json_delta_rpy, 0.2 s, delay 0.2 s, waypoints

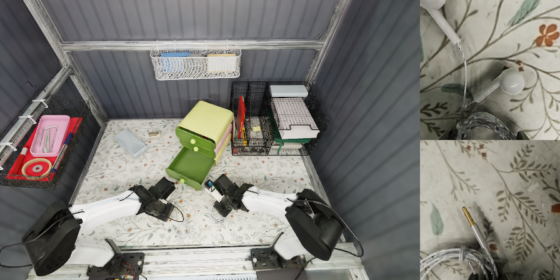R 207 -101 21, 24 26 -94, 73 -69 -1, 17. L 185 144 19, 17 -7 -98, -41 -91 0, 46. Camera -115 -48 877, 63 -2 -78, -3 -100 0

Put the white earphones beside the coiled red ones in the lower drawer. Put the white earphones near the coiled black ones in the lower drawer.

{"right": {"position": {"x": -7.3, "y": -8.1, "z": 64.2}, "rotation": {"roll": -0.8, "pitch": 0.3, "yaw": -0.2}, "grip": 0.11}, "left": {"position": {"x": -5.7, "y": 3.2, "z": 67.1}, "rotation": {"roll": 0.2, "pitch": 0.7, "yaw": -0.3}, "grip": 0.43}}
